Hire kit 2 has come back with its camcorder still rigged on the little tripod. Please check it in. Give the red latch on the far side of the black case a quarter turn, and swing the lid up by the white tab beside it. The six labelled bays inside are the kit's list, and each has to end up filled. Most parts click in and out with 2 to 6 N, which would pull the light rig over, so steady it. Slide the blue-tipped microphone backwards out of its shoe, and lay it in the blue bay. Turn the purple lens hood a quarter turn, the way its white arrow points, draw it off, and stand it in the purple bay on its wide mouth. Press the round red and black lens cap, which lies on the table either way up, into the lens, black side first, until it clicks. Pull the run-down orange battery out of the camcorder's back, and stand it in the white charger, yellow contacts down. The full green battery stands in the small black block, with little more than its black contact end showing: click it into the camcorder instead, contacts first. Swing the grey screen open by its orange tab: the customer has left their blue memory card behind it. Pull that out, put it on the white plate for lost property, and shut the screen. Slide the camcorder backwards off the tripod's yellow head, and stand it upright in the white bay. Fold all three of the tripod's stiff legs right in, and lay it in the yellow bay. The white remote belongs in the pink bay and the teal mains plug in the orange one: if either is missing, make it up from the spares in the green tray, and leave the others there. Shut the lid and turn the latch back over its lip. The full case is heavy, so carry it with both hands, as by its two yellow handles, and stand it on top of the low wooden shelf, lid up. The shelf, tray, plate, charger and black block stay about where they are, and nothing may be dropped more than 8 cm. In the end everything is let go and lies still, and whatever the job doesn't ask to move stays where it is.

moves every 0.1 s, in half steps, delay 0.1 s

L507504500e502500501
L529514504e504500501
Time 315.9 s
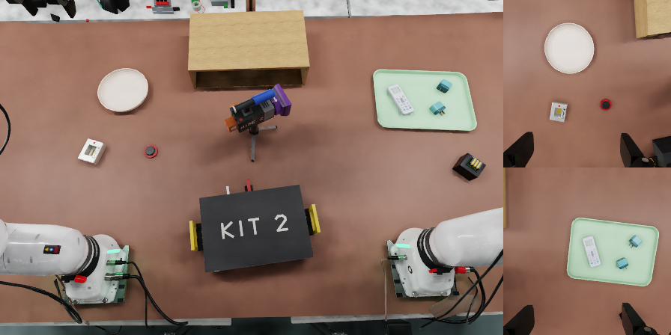C571 R637639407503600501599497511090e635595290 L383642391502600492599497490089e374595281

L563530506502496501500e509500501
L606548507502494501500e516500502
L650568504503492502500e524502500
L685584493502490504500e530502499
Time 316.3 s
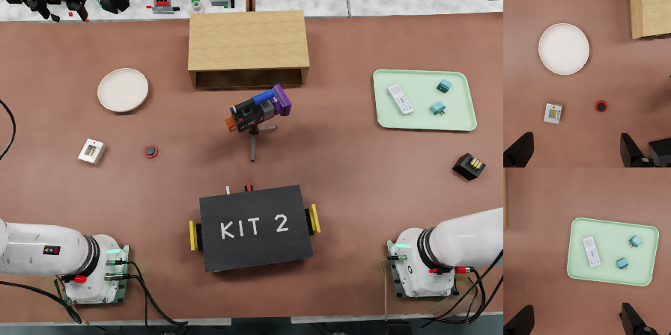C571 R637639407503600501599497511090e635595290 L391646392502600492600497491089e375595281

L710598476504488505500e534502497
L726608456505488504500e539502494
L734616432505486504500e541500488
L735622406506486505500e542500483
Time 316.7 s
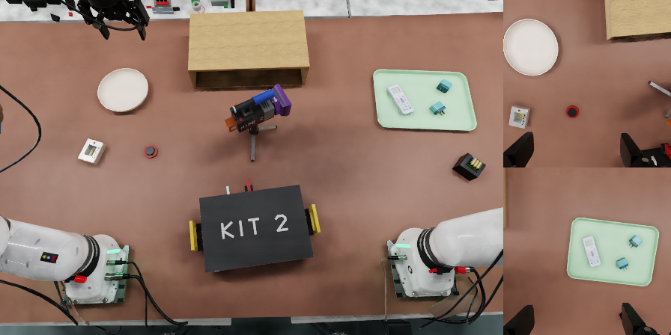C571 R637639407503600501599497511090e635595290 L424660388501600493600499496089e380595282

L731624381506486505500e542500479
L720624355508486503500e541500473
L700624338508486503500e538500471
L677618326508486503500e536500467
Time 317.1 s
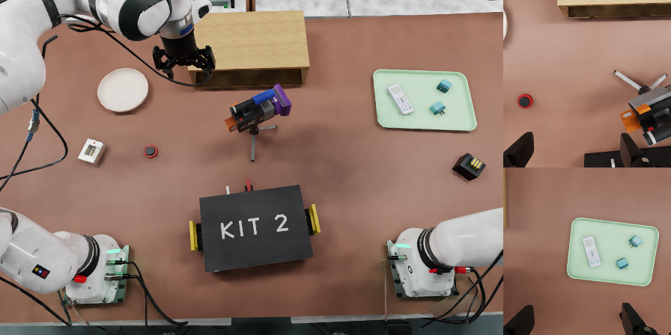C571 R637639407503600501599497511090e635595290 L461679369500600495600500502089e387596280

L651612321507486500500e532500466
L626604322507486500500e527500465
L600592330507488500500e523500468
L577580346506488499500e517500470
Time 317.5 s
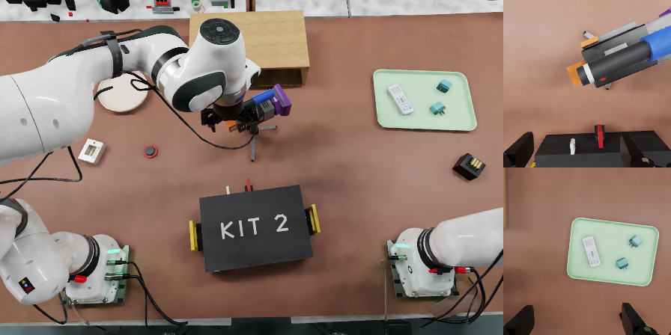C571 R637639407503600501599497511090e635595290 L487697340500600496600501508089e393596275

L555564372506490499500e513498475
L536548402506492499500e507498480
L520530441506494499500e502498487
L508514476506496499500e499498492
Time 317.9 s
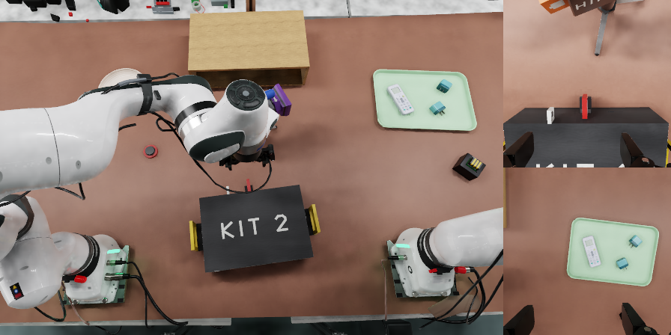C571 R637639407503600501599497511090e635595290 L497707319500600497599500512089e396596272

L502504497504496498500
L499498504
L498498506
L499498504
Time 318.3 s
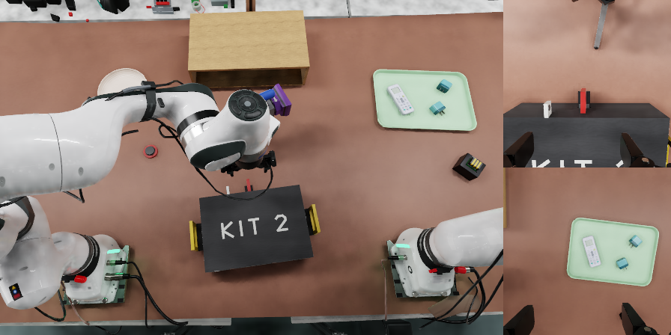C571 R637639407503600501599497511090e635595290 L497709317500600497599500513089e396596271

L499498504
L498498503
L498496503
L497496500
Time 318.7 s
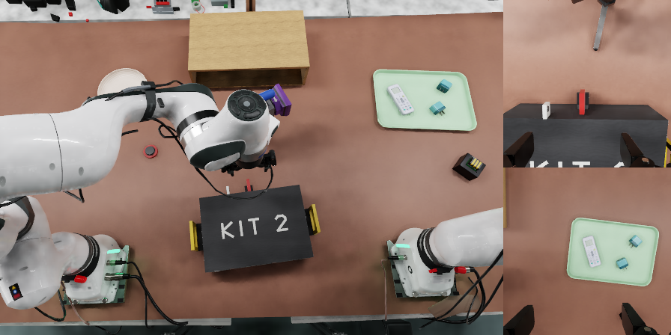C571 R637639407503600501599497511090e635595290 L497709317501600498599499514089e396596271

L498496499
L497496498
L497496498
L497496498
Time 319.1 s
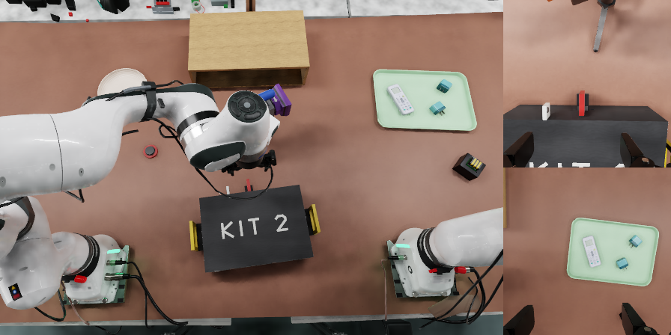C571 R637639407503600501599497511090e635595290 L498709317501600499599500514089e396596271

L496496499
L497496500
hold
hold
